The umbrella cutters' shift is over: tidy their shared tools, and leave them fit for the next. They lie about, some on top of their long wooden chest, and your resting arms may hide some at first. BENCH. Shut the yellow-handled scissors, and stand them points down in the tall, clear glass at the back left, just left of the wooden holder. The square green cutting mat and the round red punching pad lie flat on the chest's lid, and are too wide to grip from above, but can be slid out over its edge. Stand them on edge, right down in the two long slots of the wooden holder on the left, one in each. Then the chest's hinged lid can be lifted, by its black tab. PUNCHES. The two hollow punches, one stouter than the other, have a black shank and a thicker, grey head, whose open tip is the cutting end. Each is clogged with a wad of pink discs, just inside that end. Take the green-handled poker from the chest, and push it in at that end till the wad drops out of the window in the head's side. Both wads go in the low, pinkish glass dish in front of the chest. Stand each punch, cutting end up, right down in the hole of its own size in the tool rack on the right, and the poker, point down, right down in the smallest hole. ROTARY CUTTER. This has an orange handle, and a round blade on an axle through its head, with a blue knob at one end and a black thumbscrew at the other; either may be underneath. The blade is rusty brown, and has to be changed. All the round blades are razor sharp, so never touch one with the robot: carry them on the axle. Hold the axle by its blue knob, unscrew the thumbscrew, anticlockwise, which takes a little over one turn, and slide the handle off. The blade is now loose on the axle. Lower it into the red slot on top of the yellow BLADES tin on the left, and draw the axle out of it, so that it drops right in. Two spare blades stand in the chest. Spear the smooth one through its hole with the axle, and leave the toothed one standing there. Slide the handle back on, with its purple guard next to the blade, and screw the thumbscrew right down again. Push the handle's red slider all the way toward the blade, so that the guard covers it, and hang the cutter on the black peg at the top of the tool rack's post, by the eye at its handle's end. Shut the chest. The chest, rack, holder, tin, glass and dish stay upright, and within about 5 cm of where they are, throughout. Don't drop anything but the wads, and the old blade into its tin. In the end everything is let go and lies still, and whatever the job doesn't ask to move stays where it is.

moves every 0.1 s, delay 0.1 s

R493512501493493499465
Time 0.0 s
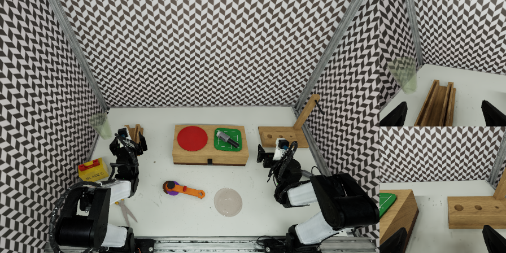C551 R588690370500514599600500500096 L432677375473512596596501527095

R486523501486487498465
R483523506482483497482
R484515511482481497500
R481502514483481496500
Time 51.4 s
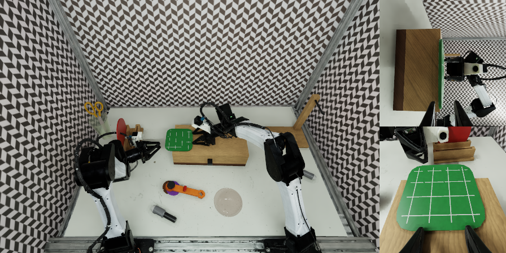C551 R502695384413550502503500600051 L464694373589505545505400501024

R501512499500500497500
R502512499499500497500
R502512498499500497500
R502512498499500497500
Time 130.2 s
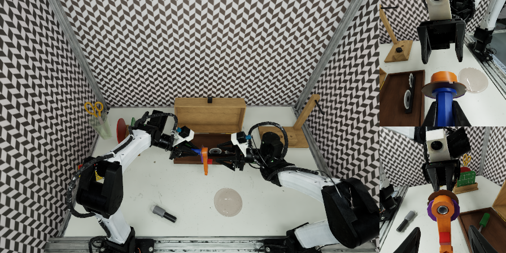C551 R524667346402509516516507598060 L507670348593533485483501401021

R497501503501501499512
R494502506502503499512
R486502505502502498507
R479501504503501499500
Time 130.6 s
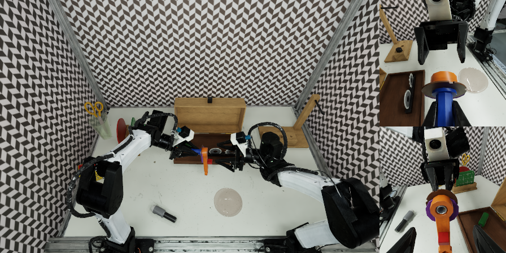C551 R523667346402510517518506598071 L507670348593533485483501401021

R478501505
R480502507
R483501508
R484499508502500500500
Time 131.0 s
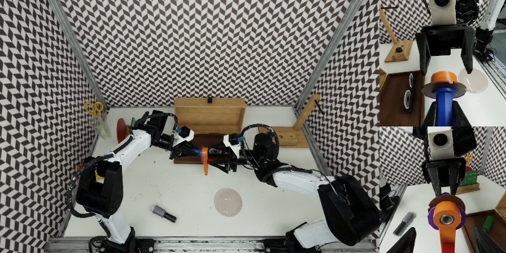C551 R517668345402511517517505598072 L507670348593533485483501401021

R486498507
R488499506
R492501505
R494500504
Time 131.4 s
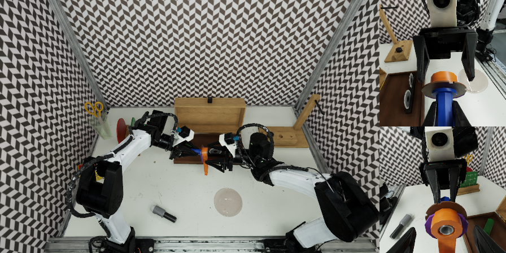C551 R515668346402511516517505598072 L507670348593533485483501401021

R495499505
R495499504
R495499504
R495498504
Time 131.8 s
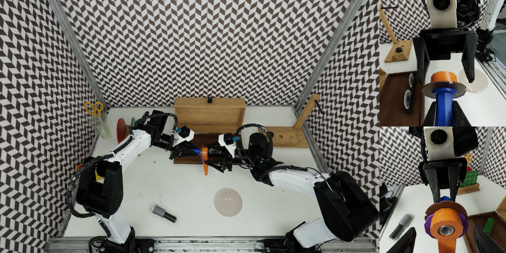C551 R514668346402511517517505598072 L507670348593533485483501401021

R496498503
R498498502
hold
hold
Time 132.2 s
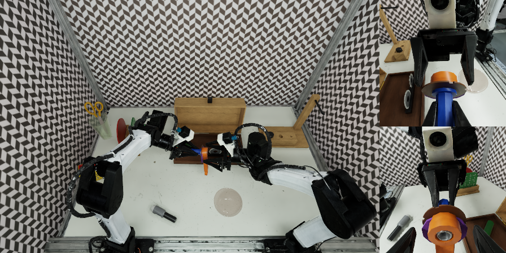C551 R513668347402510517517504598072 L507670348593533485483501401021

hold
hold
R500500500499500500460
R500500500499500500460
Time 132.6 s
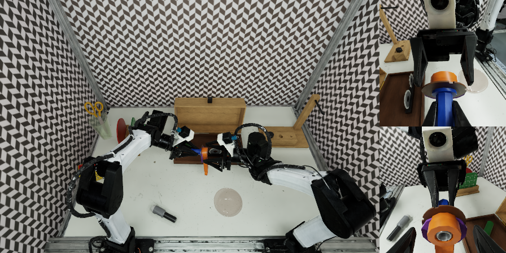C551 R513668347402510517517503598062 L507670348593533485483501401021

R500500500499500500460
R500501500499500500463
R500501500499500500464
R500501500499500500464
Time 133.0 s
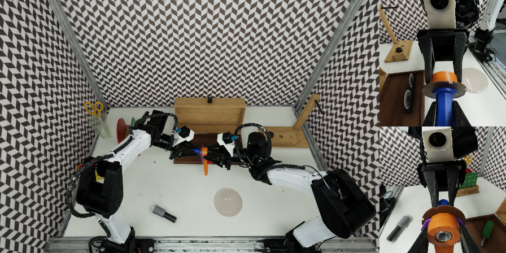C551 R513668347402510517517503598038 L507670348593533485483501401021

hold
hold
hold
hold
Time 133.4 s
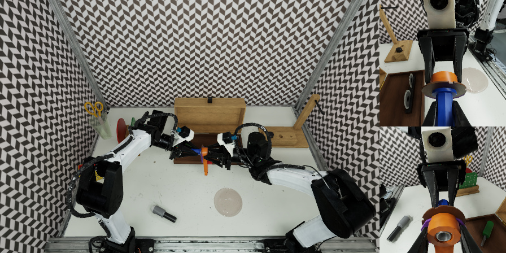C551 R513668347402510517517504598038 L507670348593533485483501401021

R503501499
R505501499500499500490
R508501498
R511500497
R514500495
R516500494499498499490
R519501492
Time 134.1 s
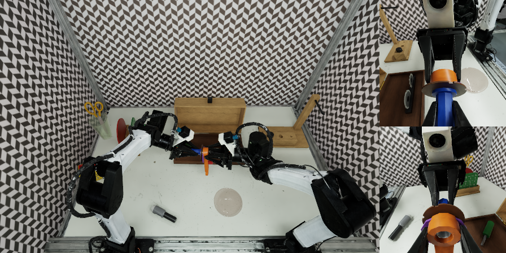C551 R514668347402510515516504599038 L507670348593533485483501401021

R521501490
R526500490
R529499491
R527498492501500500490
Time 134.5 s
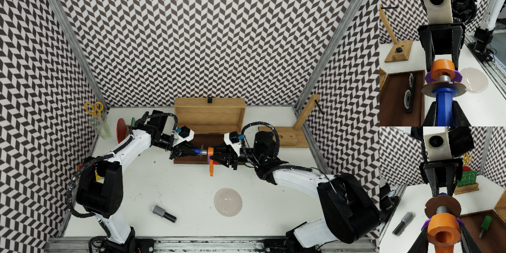C551 R521667347402511516517506598038 L507670348593533485483501401021

R522499492
R513501490
R508501491
R506502491
